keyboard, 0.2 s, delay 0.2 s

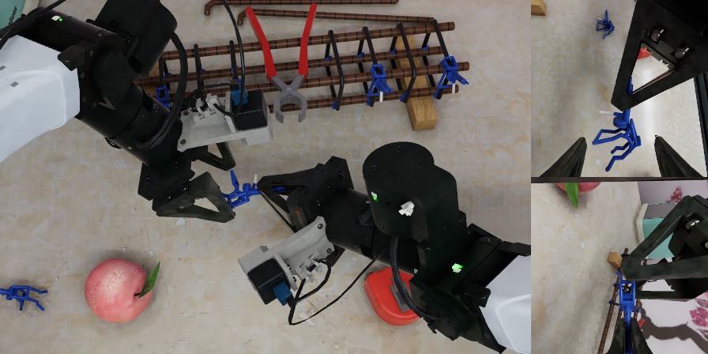R 2 571 285, -75 41 52, -29 -91 30, 7. L -50 575 291, 61 78 -15, 1 -19 -98, 67. Camera 710, -1 88 47, 100 1 0

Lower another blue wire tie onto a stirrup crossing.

R> d4 f2 w2 k1 e1 j1 x7 L> a25 f4 s8 i1 e1 j2 x15
